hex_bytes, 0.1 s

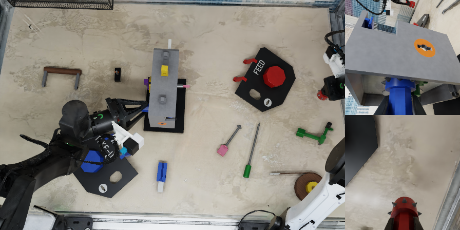R 472 918 370, -6 97 23, 97 0 23, 22. L -73 843 287, 90 16 41, -2 95 -31, 22. Camera 1002, 1 95 30, 100 -1 0

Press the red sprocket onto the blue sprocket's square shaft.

800800800800800800FFF800800800800800800FFF
